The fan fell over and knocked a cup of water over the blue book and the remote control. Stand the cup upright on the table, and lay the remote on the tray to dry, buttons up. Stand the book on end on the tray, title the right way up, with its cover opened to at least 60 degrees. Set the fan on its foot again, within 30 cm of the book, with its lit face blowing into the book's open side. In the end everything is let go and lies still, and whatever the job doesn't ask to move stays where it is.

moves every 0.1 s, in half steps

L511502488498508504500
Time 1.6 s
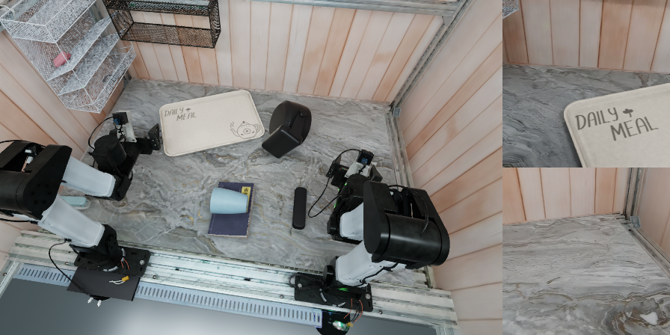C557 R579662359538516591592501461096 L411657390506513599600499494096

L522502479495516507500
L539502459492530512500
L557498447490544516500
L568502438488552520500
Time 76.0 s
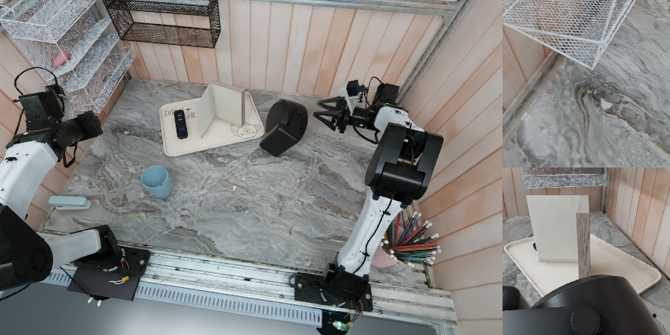C557 R549641394407507536536500593045 L378642379476561576594495534065

R500506500
R500506500
hold
hold
R488504508
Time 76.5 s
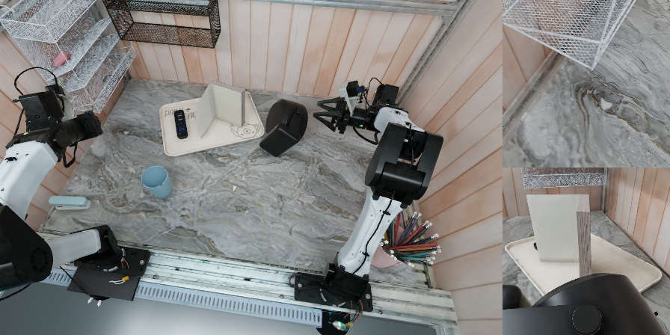C557 R549642394407507536536501593045 L378642379476561576594495534065

R476508512
R457510521
R448504528
R448494531508500494500
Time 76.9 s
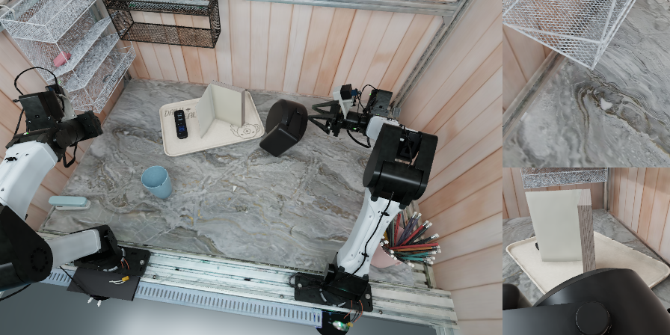C557 R545646395407507535536505593045 L378642379476561576594495534065

R456492532508502494500
R469494529508504494500
R474502525506504495500
R477504519505504496500
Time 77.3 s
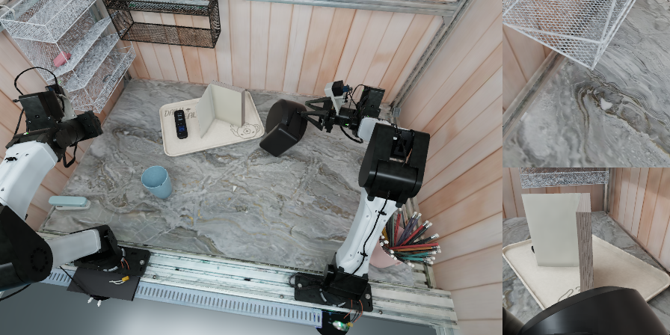C557 R540644398407507535536501593045 L378642379476561576594495534065

R480510517
R482518515
R482520515
R482524515
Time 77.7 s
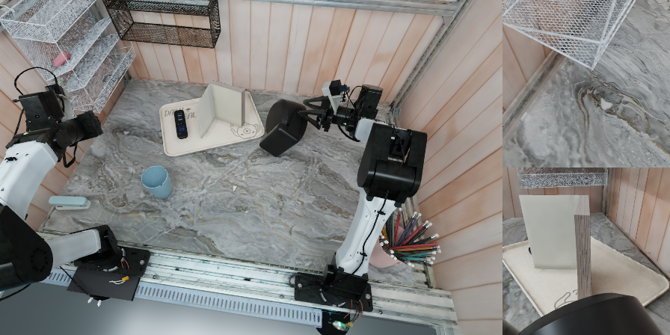C557 R539644398407507536536500593045 L378642379476561576594495534065

R482530515
R483534514
R488534513
R489534512
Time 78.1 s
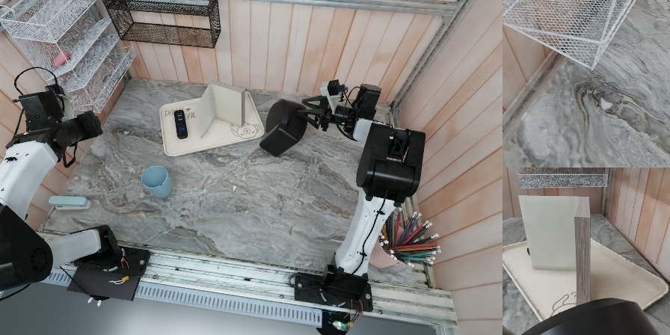C557 R538644399407506536536498593045 L378642379476561576594495534065

R489534512
R489534512494502500500
R489534512494502500500
R491530511494502500500
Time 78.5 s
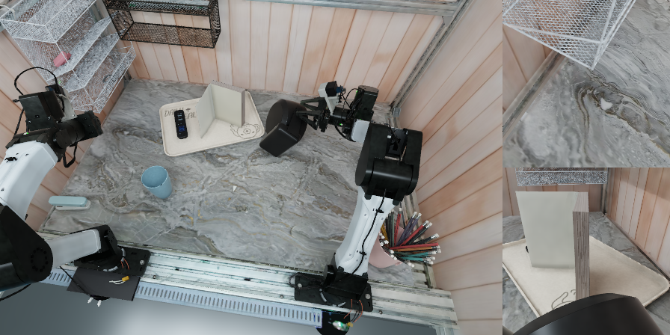C557 R537647399407507536536499593045 L378642379476561576594495534065

R495518507
R498506504
R500506503
R498506501
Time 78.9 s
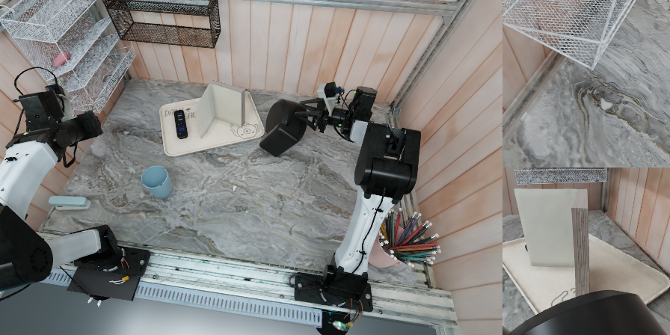C557 R537647400407507536536499593045 L378642379476561576594495534065

R498506501
R498506501
R498506501
R498506501
R498506501
R498506501
R498506501
R498506501499500498460
R500506500499500498460
R503506503499502498473
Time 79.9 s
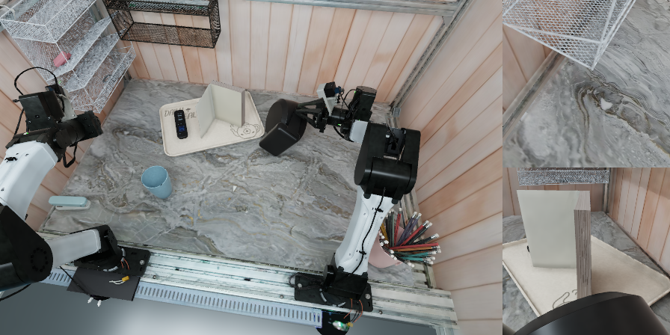C557 R536647400407507535535499594024 L378642379476561576594495534065

R503506503499502498477
R503506503499502498477
R501508502499502498477
R501508502
R501508502
R501508502
R501508502
R501508502
R501508502
R501508502
R501508502
R501498502
R501488502
R501470502
R501450502502500499490
R501452502
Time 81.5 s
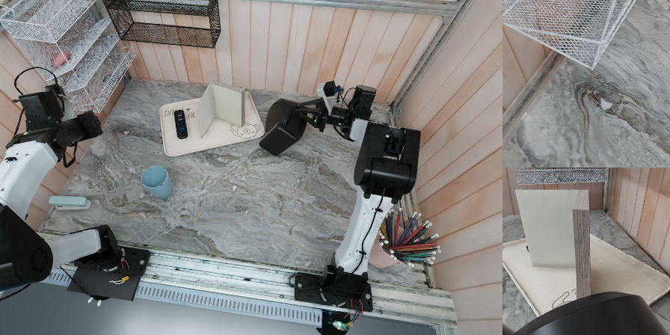C557 R536647400407508536536501593024 L378642379476561576594495534065

R502454499
R505456496
R503456495
R503456495
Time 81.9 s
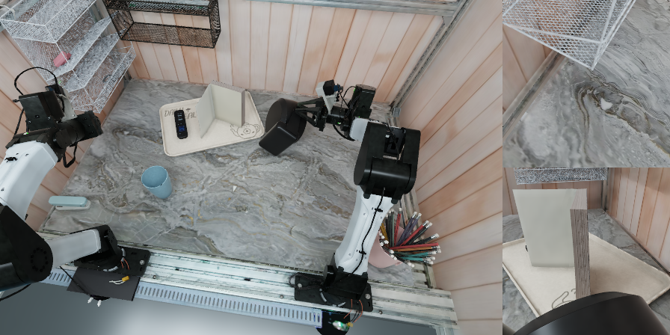C557 R536647401407508536536501593024 L378642379476561576594495534065

R503456495
R505456496
R506458495
R505460493507498502490
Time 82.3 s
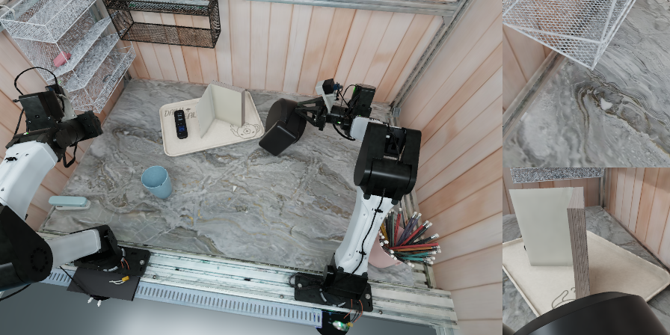C557 R536646401408510537538504593024 L378642379476561576594495534065

R503462495510496502490
R503462495511496501490
R500464494514494501490
R500464494516494500490
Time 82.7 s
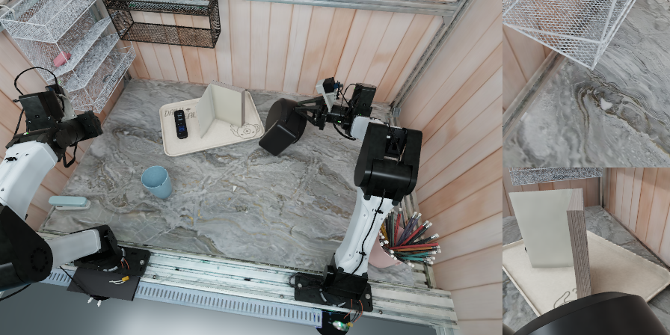C557 R536645401408510537538505592024 L378642379476561576594495534065

R499470496514494501490
R499478496511494501490
R499486498508494501490
R500494500
